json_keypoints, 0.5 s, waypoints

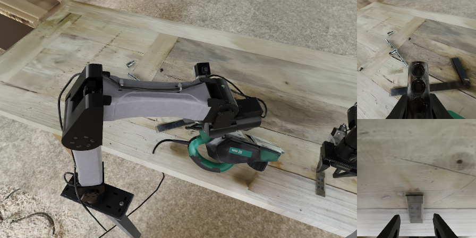R 300 -333 38, -15 1 -99, -3 -100 -1, 46. L 302 104 204, 73 46 -51, 50 -86 -6, 32. Camera -118 -1 705, 55 20 -81, 34 -94 0
{"right": {"points": [318.7, -334.3, 156.4, 301.4, -300.0, 38.0, 299.3, -365.6, 37.5]}, "left": {"points": [214.8, 49.3, 265.4, 315.0, 81.9, 202.4, 288.9, 126.7, 205.5]}}

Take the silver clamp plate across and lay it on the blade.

{"right": {"points": [315.8, -353.9, 204.9, 317.4, -299.2, 92.2, 297.2, -367.9, 81.7]}, "left": {"points": [205.0, 30.5, 295.6, 316.7, 42.1, 252.1, 314.2, 61.7, 255.5]}}
